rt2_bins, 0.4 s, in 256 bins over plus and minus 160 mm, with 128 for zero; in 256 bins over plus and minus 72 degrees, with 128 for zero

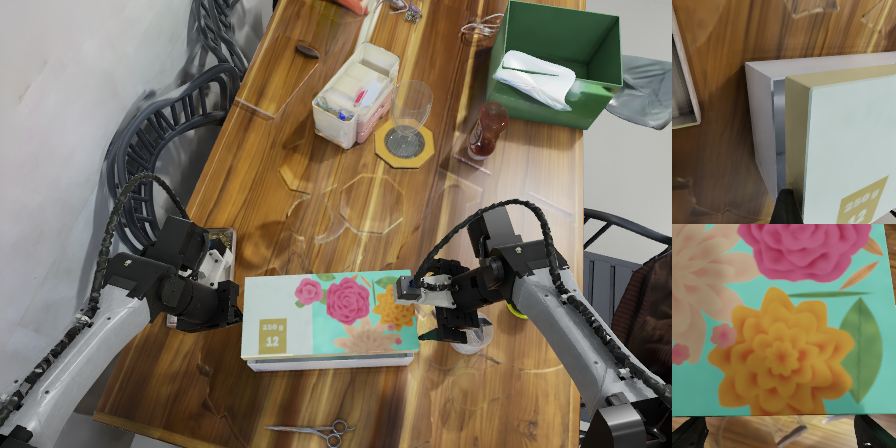R 290 -172 121, -1 56 -83, 100 0 -1, 93. L 286 141 121, 0 -43 -90, 1 -90 43, 0. Camera 79 -26 897, 44 -1 -90, -3 -100 -1

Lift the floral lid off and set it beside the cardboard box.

0 136 127 127 128 129 128 0 135 128 127 129 129 128 255
